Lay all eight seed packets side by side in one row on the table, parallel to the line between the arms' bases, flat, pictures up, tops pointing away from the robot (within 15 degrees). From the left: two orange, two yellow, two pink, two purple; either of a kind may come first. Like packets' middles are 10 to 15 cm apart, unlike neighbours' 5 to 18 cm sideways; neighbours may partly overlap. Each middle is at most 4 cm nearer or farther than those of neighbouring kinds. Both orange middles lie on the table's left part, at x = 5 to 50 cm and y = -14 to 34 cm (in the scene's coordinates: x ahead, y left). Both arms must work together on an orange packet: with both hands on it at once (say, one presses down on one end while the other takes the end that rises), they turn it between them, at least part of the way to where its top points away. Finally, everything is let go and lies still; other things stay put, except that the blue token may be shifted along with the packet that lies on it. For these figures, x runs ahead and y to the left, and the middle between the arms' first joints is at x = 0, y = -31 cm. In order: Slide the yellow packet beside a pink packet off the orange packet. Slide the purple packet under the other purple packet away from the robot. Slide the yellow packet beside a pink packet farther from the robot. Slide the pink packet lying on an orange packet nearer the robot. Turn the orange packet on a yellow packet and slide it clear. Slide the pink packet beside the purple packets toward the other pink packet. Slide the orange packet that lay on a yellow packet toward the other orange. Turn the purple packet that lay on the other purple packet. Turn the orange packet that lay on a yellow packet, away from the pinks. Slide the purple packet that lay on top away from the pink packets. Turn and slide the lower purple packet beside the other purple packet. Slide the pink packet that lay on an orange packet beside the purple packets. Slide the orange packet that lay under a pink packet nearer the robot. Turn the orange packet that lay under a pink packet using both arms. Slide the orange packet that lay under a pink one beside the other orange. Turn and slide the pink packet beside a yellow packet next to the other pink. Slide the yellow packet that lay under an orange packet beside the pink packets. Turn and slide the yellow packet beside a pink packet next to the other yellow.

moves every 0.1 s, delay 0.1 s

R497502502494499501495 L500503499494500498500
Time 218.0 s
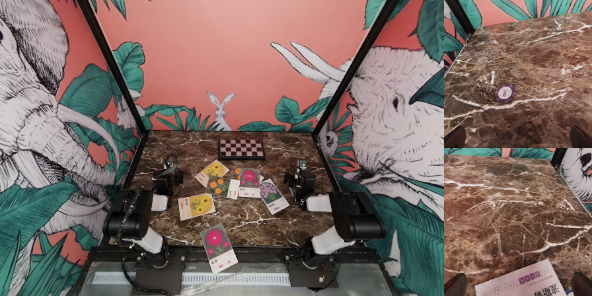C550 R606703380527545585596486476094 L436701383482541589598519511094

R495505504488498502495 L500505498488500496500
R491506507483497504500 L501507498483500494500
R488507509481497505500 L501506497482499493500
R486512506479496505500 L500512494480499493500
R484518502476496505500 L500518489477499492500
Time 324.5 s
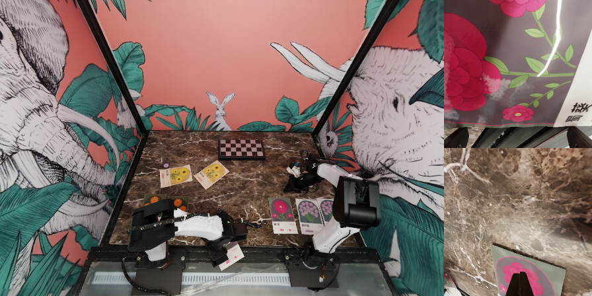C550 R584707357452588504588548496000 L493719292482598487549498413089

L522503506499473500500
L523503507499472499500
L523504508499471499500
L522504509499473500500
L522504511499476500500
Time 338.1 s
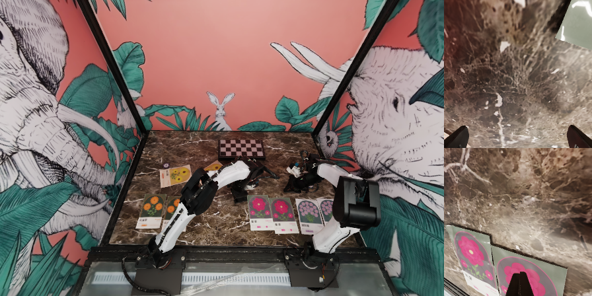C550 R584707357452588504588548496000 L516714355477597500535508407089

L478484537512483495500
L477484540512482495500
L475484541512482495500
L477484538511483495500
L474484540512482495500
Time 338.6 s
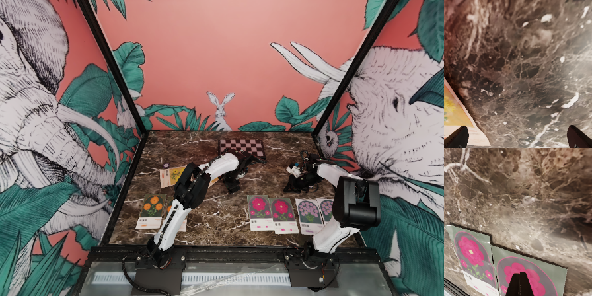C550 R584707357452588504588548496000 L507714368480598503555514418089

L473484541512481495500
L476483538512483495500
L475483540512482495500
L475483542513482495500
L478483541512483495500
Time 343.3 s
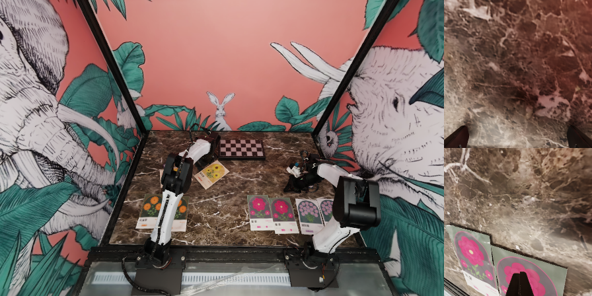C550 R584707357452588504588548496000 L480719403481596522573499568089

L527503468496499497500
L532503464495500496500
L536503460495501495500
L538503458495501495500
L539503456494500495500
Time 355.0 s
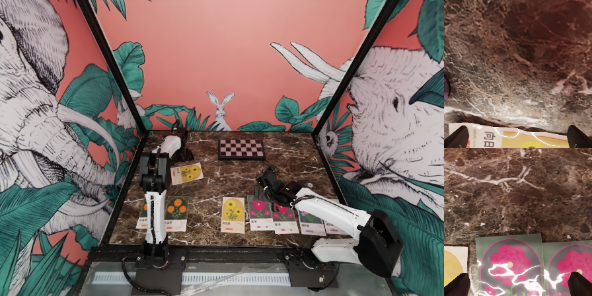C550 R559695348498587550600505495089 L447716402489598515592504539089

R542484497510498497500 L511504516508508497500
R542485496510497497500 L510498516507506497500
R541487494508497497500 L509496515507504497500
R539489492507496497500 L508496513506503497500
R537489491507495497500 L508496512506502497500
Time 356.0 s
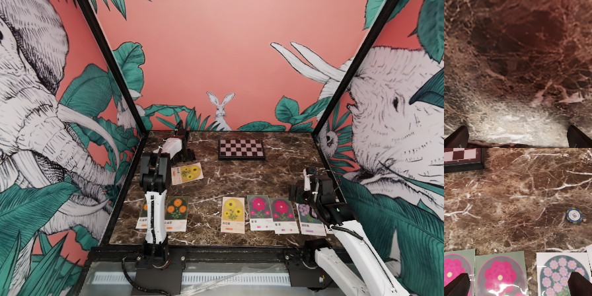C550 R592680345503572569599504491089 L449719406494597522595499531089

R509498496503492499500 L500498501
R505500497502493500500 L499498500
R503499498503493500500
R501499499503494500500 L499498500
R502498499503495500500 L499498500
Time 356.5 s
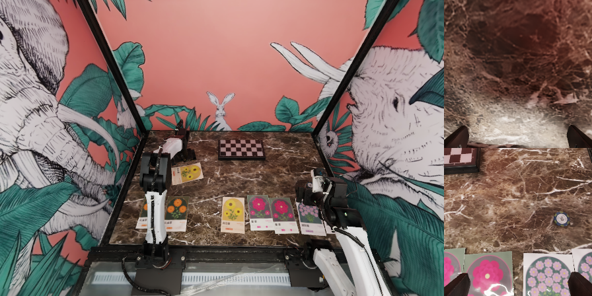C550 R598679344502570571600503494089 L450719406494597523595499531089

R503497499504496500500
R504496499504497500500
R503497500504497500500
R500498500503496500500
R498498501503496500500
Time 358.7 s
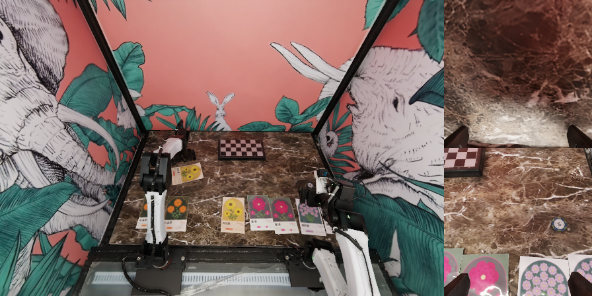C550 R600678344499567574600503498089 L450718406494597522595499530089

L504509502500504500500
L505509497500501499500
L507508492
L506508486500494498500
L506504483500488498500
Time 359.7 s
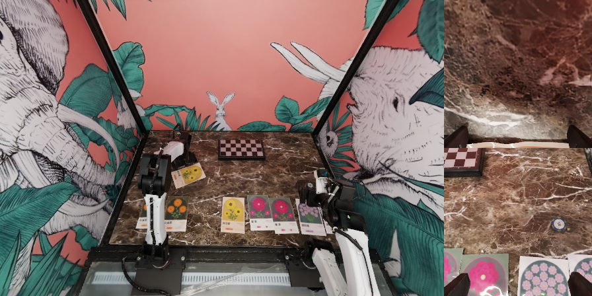C550 R600678344499567574600503498089 L451719400490597522588498547089

L504503478500471499500
L505504478499471499500
L505504477499472500500
L510504476498476500500
L514504472497480501500
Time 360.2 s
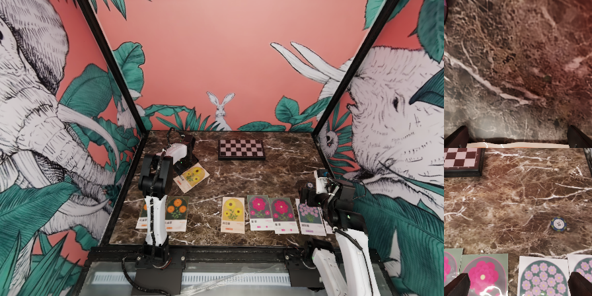C550 R600678344499567574600503498089 L454719395484597520569497572089

L523504468497486501500
L529504465497491501500
L533504464497494500500
L533504465497495500500
L532504466498494500500
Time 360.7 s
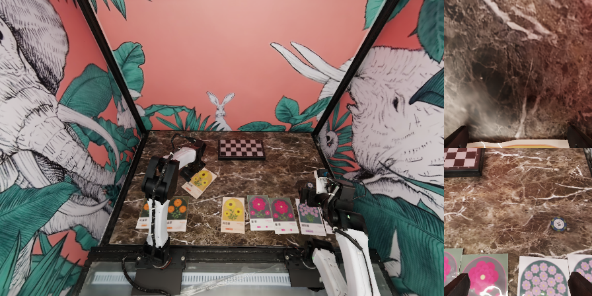C550 R600678344499567574600503498089 L465719385482597517562498579089

L531504466498493500500
L526504469498492500500
L520504472497491501500
L513504476497491501500
L510504478497493501500
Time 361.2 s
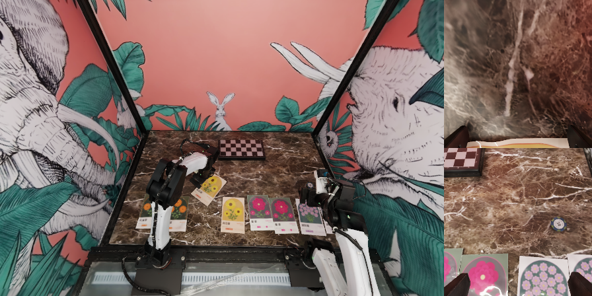C550 R600678344499567574600503498089 L478719377482597517559497581089

L504504482497495501500
L500504485497496501500
L494503489497497501500
L491501492497497501500
L492488492497498501500
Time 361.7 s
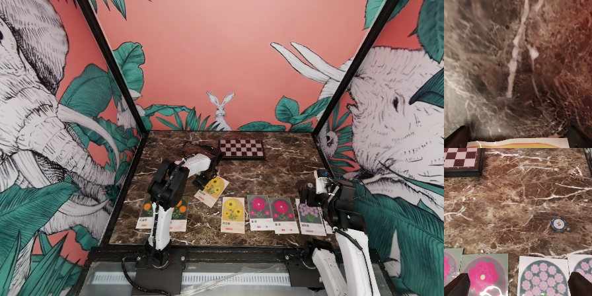C550 R600678344499567574600503498089 L481719375482597517556496583089

L494475491497498501500
L508471499497505498473
L522473508498512494473
L534485511497519492485
L538497509495523492500
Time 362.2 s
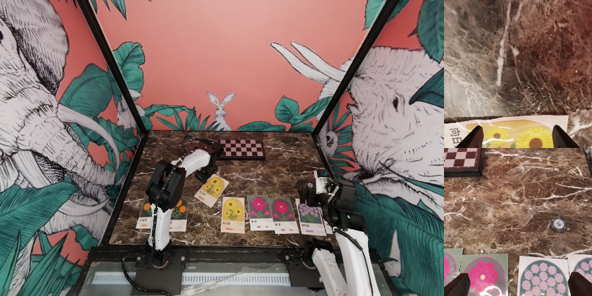C550 R600678344499567574600503498089 L484710378486597520559492580063

L530507501494519495500
L531516502494519495500
L531519503494519495500
L529517506496517495500
L522514503497532500500
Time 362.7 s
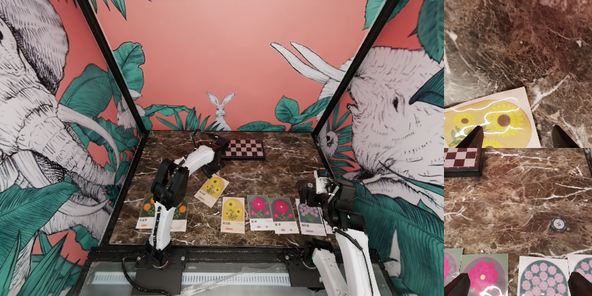C550 R600678344499567574600503498089 L495708383499598521575487565063

L512513497497547506500
L507512497498559511500
L505512497499566513500
L505512497499570514500
L505512496499572514500
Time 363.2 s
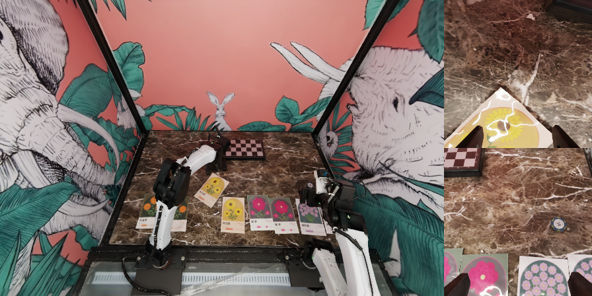C550 R600678344499567574600503498089 L497708384503598521599494514063

L511517500499557509500
L517520502500541503500
L520523504500527499500
L521522505500519497500
L519521504499514497500
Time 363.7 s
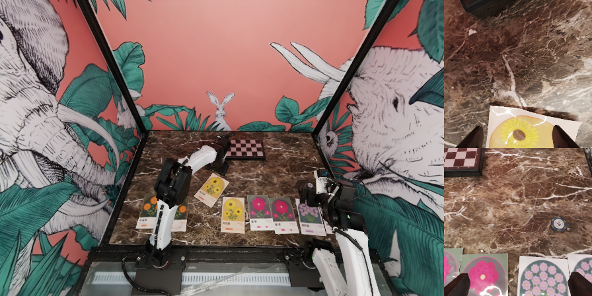C550 R600678344499567574600503498089 L499710385506598521591503459063

L516519502499510497500
L514518502499508497500
L513518501499507496500
L512521500499507497500
L510524499498507497500
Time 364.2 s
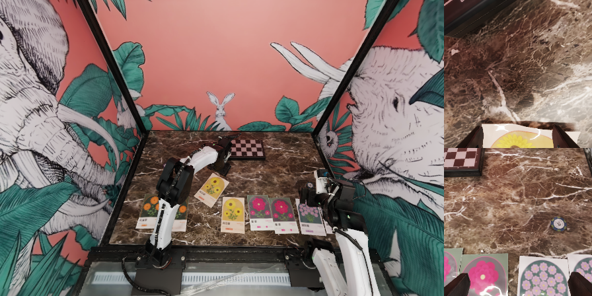C550 R600678344499567574600503498089 L503712387510597522587502450063

L508524496497505498500
L506523494496504499500
L504521494496503499500
L504519494496502499500
L504519494496502499500
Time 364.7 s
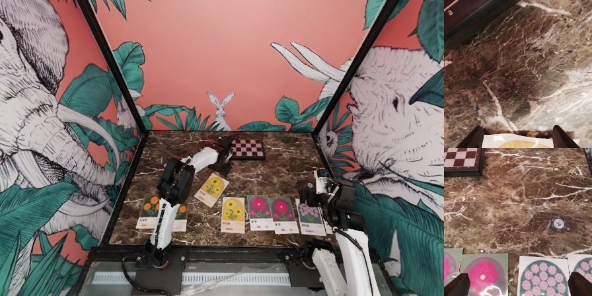C550 R600678344499567574600503498089 L504713388513597523585501447063

L503519494496502499500
L502517494496501500500
L502511496
L502503499
L502498500
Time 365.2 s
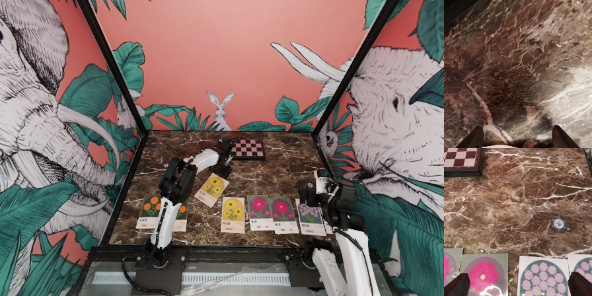C550 R600678344499567574600503498089 L504719387513597519584499446063

L502498500
L501498500
hold
L500498500
hold
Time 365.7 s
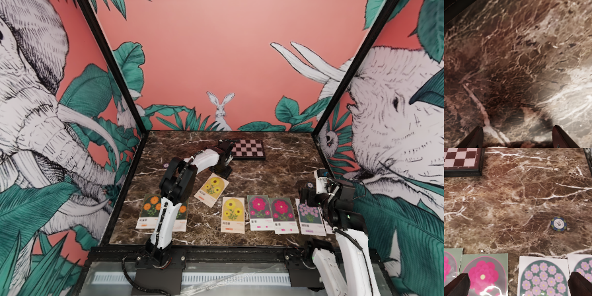C550 R600678344499567574600503498089 L505719387513597519584499446063

L499498501
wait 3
L502503501
L505508501
L502507497
L499506494
L493506488500497500500
L489503486500494500500
L483503480499489500500
L479503477497484500500
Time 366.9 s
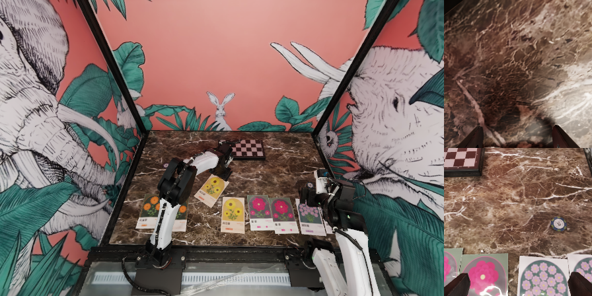C550 R600678344499567574600503498089 L505719385515596522585499447063

L474503472497480500500
L471503469497476500500
L469503464497473501500
L469503463497472501500
L472503461498472502500
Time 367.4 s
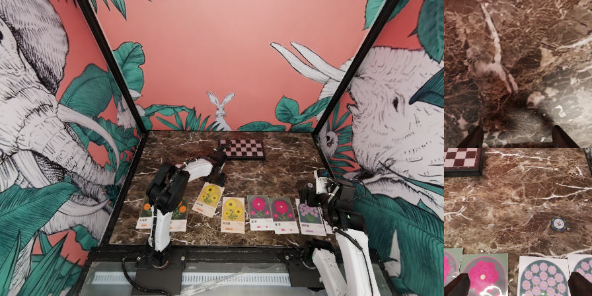C550 R600678344499567574600503498089 L496719372511597524595497470063

L474503460498473502500
L479503461499477502500
L482503462499481502500
L487503469499487502500
L490503475499491502500
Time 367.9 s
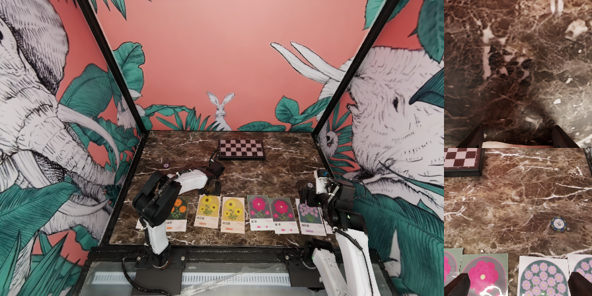C550 R600678344499567574600503498089 L490719359505597525600497491063

L492502485499494502500
L492502490498495502500
L493501496498496502500
L493499499498497502500
L493486499498497502500
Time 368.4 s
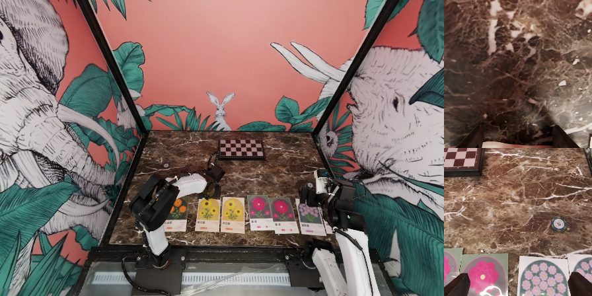C550 R600678344499567574600503498089 L490719356504597526600497496063

L494472499498498502500
L479461496505498502527
L464454495512498500527
L448453490517497501515
L439458489518498503500
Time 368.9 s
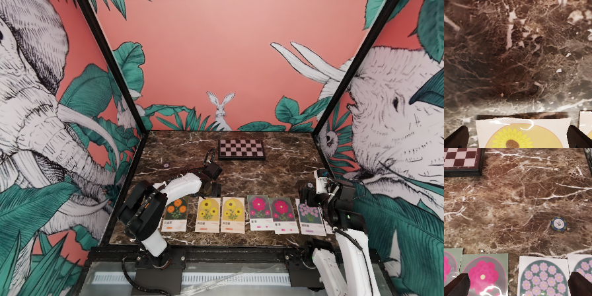C550 R600678344499567574600503498089 L482707353505594533600495498089

L439462491518499505500
L441463491518500505500
L442463491518500505500
L442463490518501505500
L443464489517502506500
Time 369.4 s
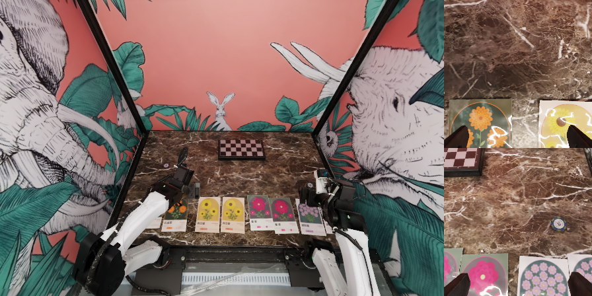C550 R600678344499567574600503498089 L462692350504584554600495501089

L447465488517503505500
L461474489512505505500
L474482491509507504500
L491493495503508503500
L500500498501508502500
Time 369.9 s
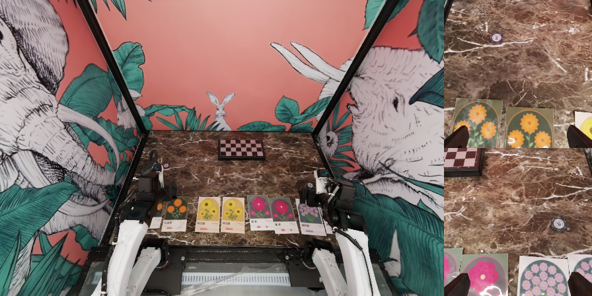C550 R600678344499567574600503498089 L442678347498570571600498505089

L503501500500506501500
L502500500501504501500
hold
hold
hold
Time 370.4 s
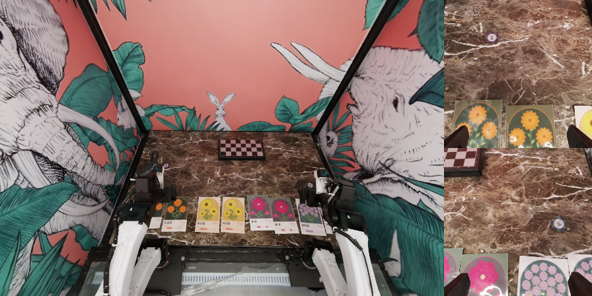C550 R600678344499567574600503498089 L442678346501571571600499499089

hold
L499499502
L500498502
L500498502
L500498502
L500498502
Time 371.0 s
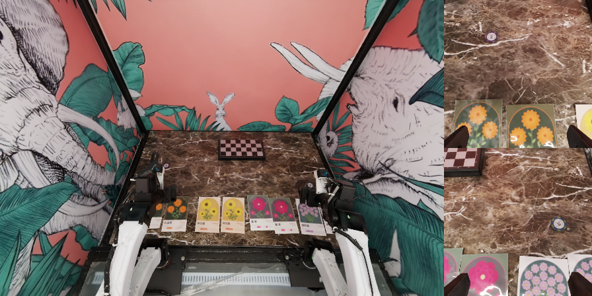C550 R600678344499567574600503498089 L442679346501571570600500498089

hold
hold
hold
hold
hold
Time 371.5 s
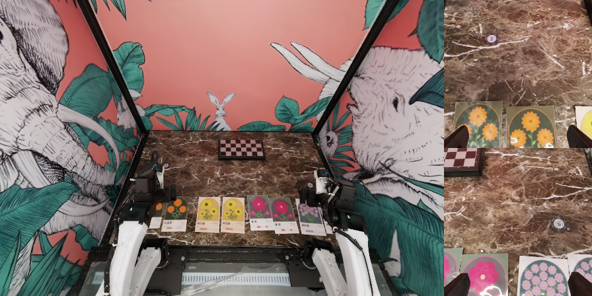C550 R600678344499567574600503498089 L442678346501570571600500498089

hold
hold
hold
hold
hold
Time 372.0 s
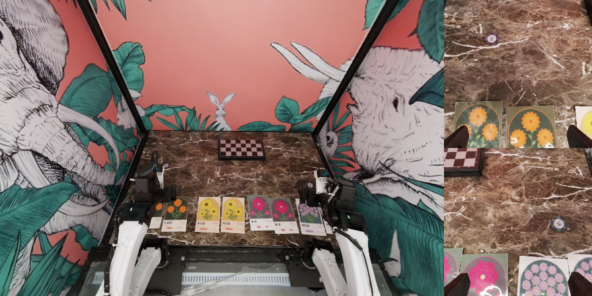C550 R600678344499567574600503498089 L442678346501570571600500498089

done
